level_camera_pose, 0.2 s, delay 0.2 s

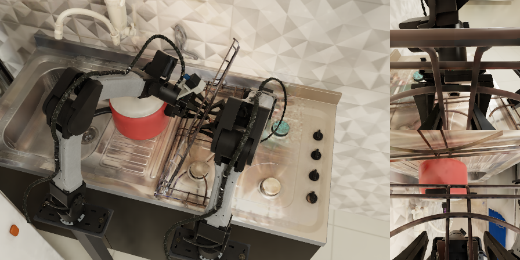R 27 941 688, -86 42 30, -35 -3 -94, 71. L 34 894 682, 89 29 -35, -36 -2 -93, 33. Camera 1112, 0 82 57, 100 0 0
R507735422414542530465497406071 L508724421589529465464498407033

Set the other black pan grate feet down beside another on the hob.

R504735423415542532464499407062 L508724421589529465464497407000
